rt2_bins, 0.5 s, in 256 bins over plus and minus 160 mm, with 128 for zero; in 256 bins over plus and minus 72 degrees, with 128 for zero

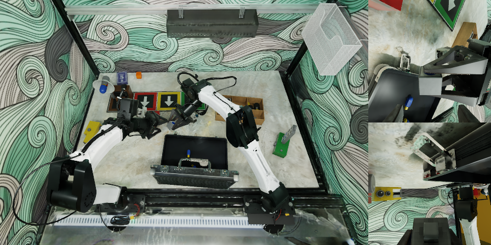R 329 100 97, -46 70 -54, -85 -52 5, 32. L 304 143 137, 36 -65 -66, 37 -55 75, 56. Camera -136 26 888, 52 2 -85, 1 -100 -2

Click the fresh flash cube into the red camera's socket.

0 129 128 128 128 128 128 211 138 118 121 128 127 129 98
